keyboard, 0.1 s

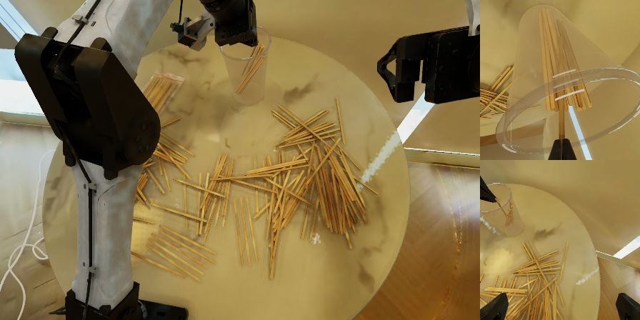R 204 270 272, -16 65 74, 98 4 18, 94. L -8 379 462, 37 90 23, -1 -24 97, 4. Camera 551, -7 88 46, 100 8 0

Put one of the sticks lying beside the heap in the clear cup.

L> a1 f6 w2 k1 x3
